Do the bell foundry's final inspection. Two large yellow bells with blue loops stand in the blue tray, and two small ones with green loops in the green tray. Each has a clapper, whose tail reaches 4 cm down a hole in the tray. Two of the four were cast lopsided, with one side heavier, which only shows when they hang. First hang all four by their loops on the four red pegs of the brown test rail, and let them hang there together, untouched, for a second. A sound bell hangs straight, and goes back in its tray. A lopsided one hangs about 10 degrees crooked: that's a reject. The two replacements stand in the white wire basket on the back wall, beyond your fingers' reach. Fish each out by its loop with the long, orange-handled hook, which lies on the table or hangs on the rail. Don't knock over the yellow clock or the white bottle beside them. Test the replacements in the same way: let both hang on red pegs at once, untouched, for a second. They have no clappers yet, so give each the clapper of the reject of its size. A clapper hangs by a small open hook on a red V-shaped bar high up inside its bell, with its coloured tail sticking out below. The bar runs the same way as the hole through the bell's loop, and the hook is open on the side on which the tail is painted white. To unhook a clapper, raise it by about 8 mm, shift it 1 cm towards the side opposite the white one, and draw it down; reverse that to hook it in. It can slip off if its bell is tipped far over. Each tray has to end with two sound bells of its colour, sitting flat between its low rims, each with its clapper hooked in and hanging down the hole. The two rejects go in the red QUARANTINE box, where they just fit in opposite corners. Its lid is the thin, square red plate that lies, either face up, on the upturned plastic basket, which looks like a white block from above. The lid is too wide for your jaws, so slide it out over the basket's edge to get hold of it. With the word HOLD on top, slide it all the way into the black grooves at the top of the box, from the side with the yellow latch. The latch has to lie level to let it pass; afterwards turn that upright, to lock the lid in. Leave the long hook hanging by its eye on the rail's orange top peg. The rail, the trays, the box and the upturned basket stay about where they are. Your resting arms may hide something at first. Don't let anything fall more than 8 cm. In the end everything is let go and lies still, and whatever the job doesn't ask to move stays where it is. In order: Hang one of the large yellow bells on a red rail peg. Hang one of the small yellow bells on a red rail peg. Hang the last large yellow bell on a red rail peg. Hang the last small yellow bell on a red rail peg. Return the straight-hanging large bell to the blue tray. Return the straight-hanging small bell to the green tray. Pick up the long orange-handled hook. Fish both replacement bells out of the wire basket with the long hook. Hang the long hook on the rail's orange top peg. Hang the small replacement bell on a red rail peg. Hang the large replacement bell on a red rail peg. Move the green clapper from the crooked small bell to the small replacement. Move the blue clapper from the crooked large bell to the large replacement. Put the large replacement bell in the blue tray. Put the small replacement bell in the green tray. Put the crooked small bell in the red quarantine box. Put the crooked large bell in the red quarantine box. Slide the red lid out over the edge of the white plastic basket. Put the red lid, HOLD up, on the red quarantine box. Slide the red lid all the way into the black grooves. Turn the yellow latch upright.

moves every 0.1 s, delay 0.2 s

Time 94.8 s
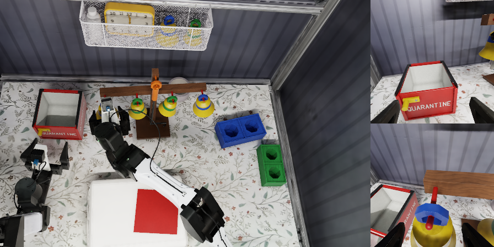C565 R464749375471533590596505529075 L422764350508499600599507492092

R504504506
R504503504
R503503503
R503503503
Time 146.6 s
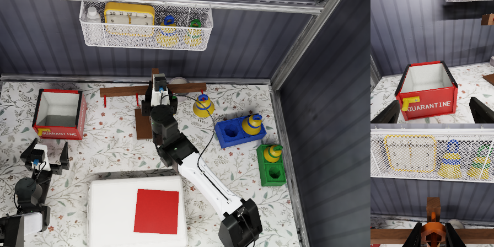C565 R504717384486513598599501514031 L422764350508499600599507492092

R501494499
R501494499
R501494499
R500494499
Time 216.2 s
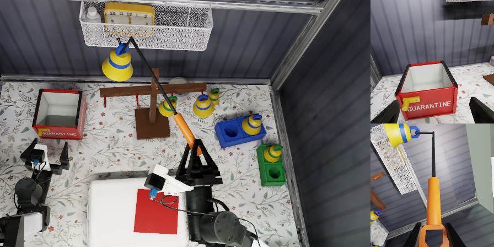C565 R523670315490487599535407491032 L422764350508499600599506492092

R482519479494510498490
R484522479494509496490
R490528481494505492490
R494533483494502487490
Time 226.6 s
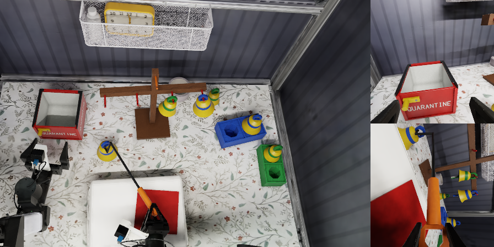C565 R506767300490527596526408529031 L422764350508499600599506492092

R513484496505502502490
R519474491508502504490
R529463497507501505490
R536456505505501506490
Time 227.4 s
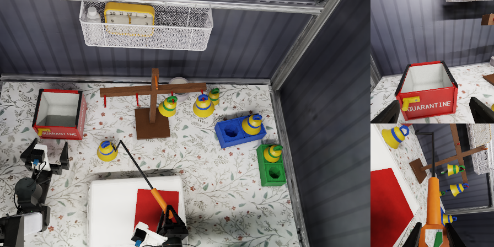C565 R520752299486524596538411527032 L422764350508499600599506492092

R522488514492491497490
R515494512491489498490
R508499510491489499490
R504501509491488501490
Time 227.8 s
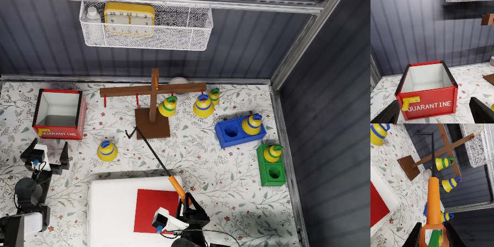C565 R531744306484529594540415533032 L422764350508499600599506492092

R501501508492488503490
R500500508492488504490
R498500507493488505490
R497500507493488506490
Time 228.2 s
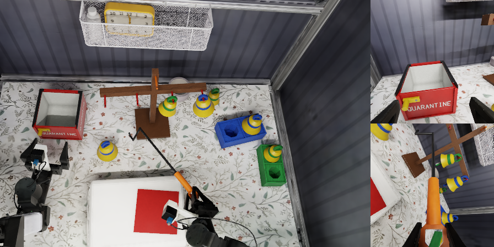C565 R535746310478537590539419543032 L422764350508499600599506492092

R495498506494488507490
R495497506494488508490
R494496506495488508490
R494495506495488508490
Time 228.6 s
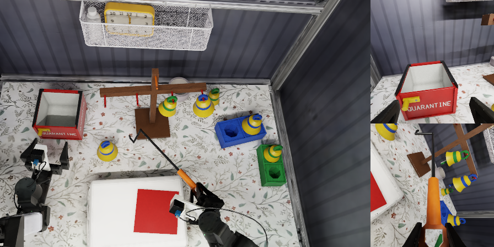C565 R538748313472544585540424552032 L422764350508499600599506492092

R493493506496488508490
R493492507496488508490
R493490508496488509490
R494488508497488509490
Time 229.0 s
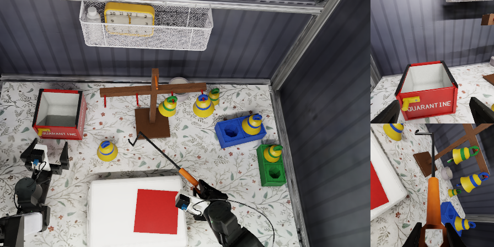C565 R540752316467550580540431560032 L422764350508499600599506492092

R493484509498487510490
R493483509499487510490
R493483510499487511490
R493483510498486511490
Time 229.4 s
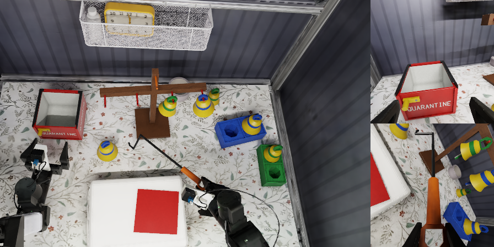C565 R543755319462556573541439568032 L422764350508499600599506492092

R494483511498486511490
R494483512498485511490
R495485512497484511490
R496486512496484512490
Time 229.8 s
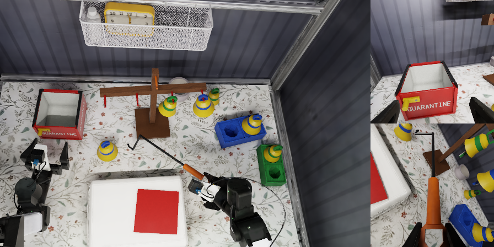C565 R545757324454560565542450576032 L422764350508499600599506492092

R497486514496483513490
R497487515495482514490
R499490516493481515490
R501491517491480516490
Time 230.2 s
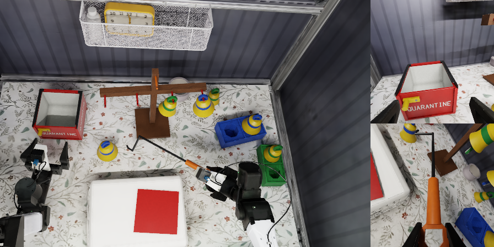C565 R548760330445563554540463584032 L422764350508499600599506492092

R501491515491480517490
R500492512491481517490
R497500509491482518490
R496507509490482519490
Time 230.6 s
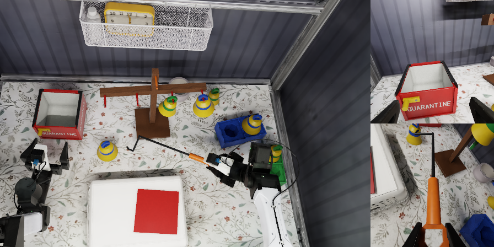C565 R552763339433564538532479592032 L422764350508499600599506492092

R491517505491485517490
R487522502493488516490
R483523499496490514490
R481523500498492513490
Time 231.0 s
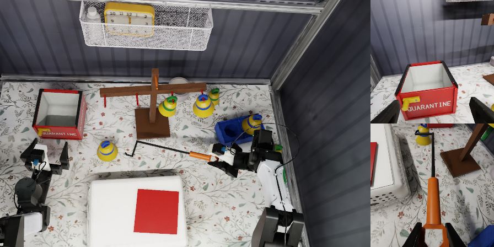C565 R553773343424562521522495597032 L422764350508499600599506492092

R480527501500494512490
R482523501501496511490
R486524501501497510490
R488522503502498510490
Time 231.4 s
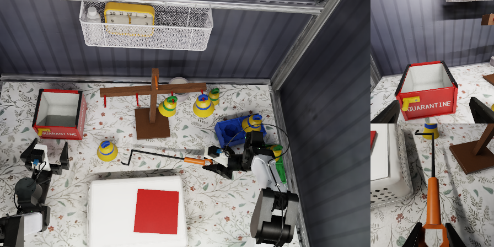C565 R549786343421560513517500599032 L422764350508499600599506492092

R490518502501498510490
R490515500501498510490
R491510500501499510490
R492508499501499509490
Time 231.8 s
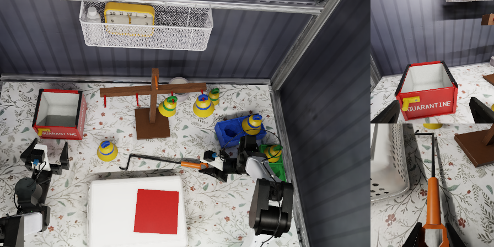C565 R548795344420559513516500599032 L422764350508499600599506492092

R493508498500499507490
R495507498500499506490
R496507497499499505490
R496508496498499504490
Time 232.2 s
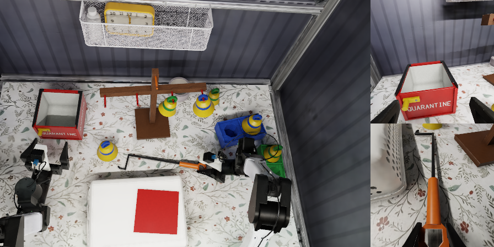C565 R547798344418555514516499599032 L422764350508499600599506492092

R497507495498499504490
R497508495498499503490
R497510495498499503490
R498510494497499502490
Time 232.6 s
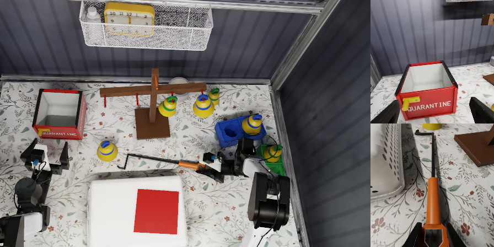C565 R547799345417553514516498599032 L422764350508499600599506492092

R498509494497499502490
R498507494497499501490
R499506494497499501490
R499506494497499501490
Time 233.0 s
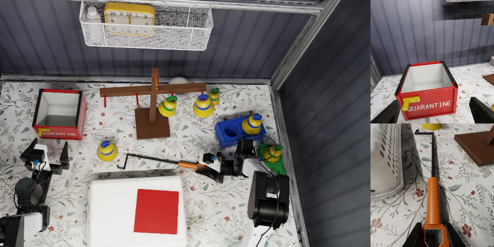C565 R547801345416552514515498599032 L422764350508499600599506492092

R499506494497499501490
R499505494
R499503495
R499501495
